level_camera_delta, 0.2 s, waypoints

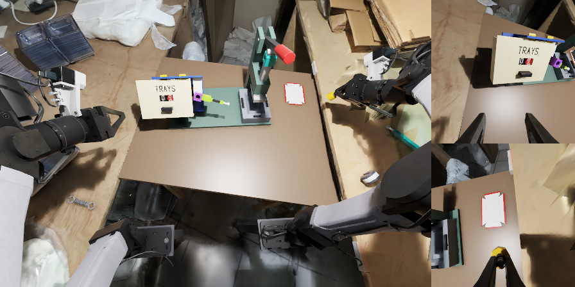R 396 450 379, -18 76 62, 94 33 -13, 11. L -245 382 240, 29 64 71, 94 -33 -8, 45. Camera 599, 1 91 41, 100 -1 0

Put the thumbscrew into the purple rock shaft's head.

R453502482494502519489 L533491508511505485499
